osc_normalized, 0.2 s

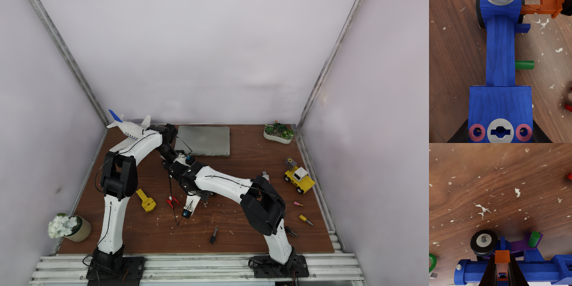R 268 -3 83, 27 -7 -96, 42 91 5, 13. L 385 83 68, -21 -46 -86, -91 42 0, 52. Camera -120 -53 896, 63 -1 -78, -1 -100 1

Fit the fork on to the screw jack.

[0.008, 0.001, -0.001, 0.000, 0.000, 0.000, 1.00, 0.000, 0.000, 0.000, 0.000, 0.000, 0.000, 0.20]
